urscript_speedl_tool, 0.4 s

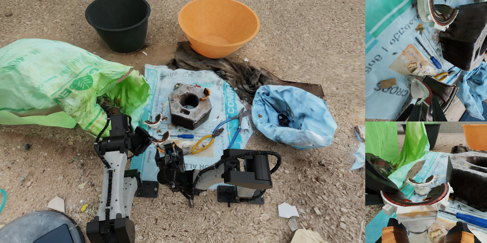R -53 784 322, -30 19 94, 95 1 30, 70. L -117 756 344, 48 76 44, 48 -65 59, 13. Camera 894, 2 87 50, 100 -2 0

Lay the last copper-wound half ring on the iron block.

speedl(in_tool([0.000, 0.001, -0.001, 0.00, 0.00, 0.00]), a=5) # right
rq_move(82) # right
speedl(in_tool([-0.001, -0.003, 0.002, -0.01, 0.02, 0.00]), a=5) # left
rq_move(255) # left
